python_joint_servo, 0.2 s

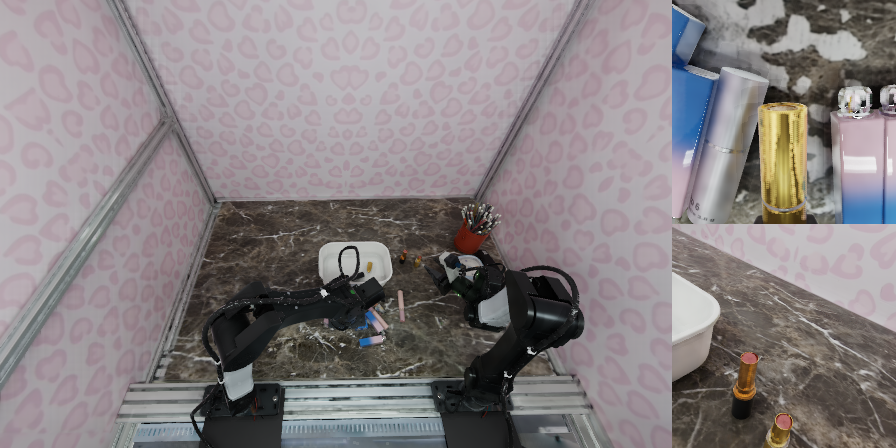R joints -14 101 18 64 -45 -26, 364 -269 85, 81 53 -24, 58 -79 21, 39. L joints -60 104 67 -46 -10 -61, 200 23 39, 20 -1 -98, 4 -100 2, 16. Camera -113 63 883, 63 -1 -77, -2 -100 1
right.servo_j([-0.241, 1.762, 0.313, 1.122, -0.787, -0.458])
right.gripper.move(0.039)
left.servo_j([-1.048, 1.809, 1.167, -0.804, -0.182, -1.060])
left.gripper.move(0.016)

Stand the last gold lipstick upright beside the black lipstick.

right.servo_j([-0.206, 1.723, 0.328, 1.167, -0.793, -0.517])
right.gripper.move(0.040)
left.servo_j([-0.978, 1.716, 1.282, -0.906, -0.059, -0.986])
left.gripper.move(0.000)
